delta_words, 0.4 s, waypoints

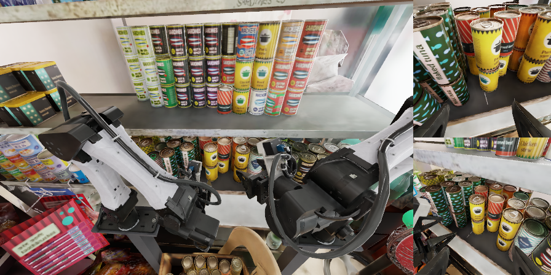R 109 338 301, -47 24 85, 87 -1 49, 72. L -46 449 353, 25 29 92, 96 7 -28, 72. Camera 570, -2 60 80, 100 4 0

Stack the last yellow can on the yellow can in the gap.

R right 0 tipaway 0 open 1 L right 12 up 18 near 4 tipaway 2 cw 1 tipright 5 open 1
